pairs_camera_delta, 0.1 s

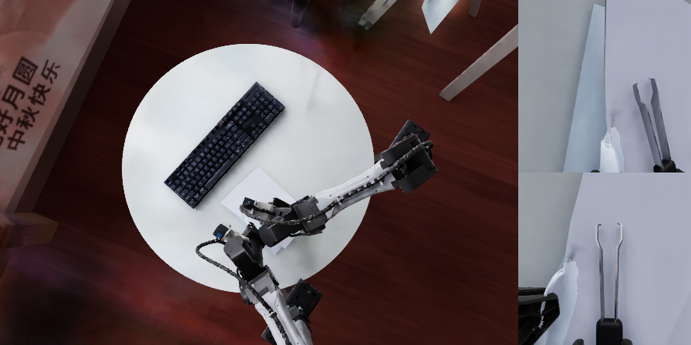R 12 135 980, -49 9 87, 34 -90 28, 21. L -26 165 982, -6 -50 86, 49 -77 -42, 8. Camera 1031, 0 -11 -99

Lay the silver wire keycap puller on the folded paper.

R: position x=-1 y=+3 z=-3 rotation rx=-0.3 ry=-0.2 rz=+0.0 grip=-1 | L: position x=+0 y=+1 z=+1 rotation rx=-0.1 ry=+0.0 rz=+0.3 grip=-8
